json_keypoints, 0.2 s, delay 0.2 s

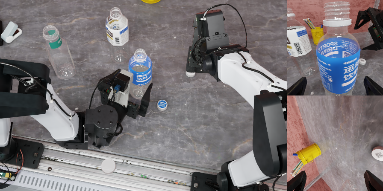R 378 -162 110, 67 19 -72, -73 -2 -68, 91. L 227 -8 107, 96 -26 -8, -26 -96 -4, 91. Camera -171 -105 847, 44 8 -90, 18 -98 1
{"right": {"points": [298.2, -184.7, 195.9, 418.9, -160.9, 147.5, 338.0, -163.5, 71.6]}, "left": {"points": [111.3, 22.2, 116.6, 212.6, -62.0, 104.9, 241.3, 45.1, 109.7]}}

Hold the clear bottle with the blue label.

{"left": {"points": [127.7, 15.2, 118.6, 226.4, -72.4, 110.5, 258.5, 33.8, 112.3]}}
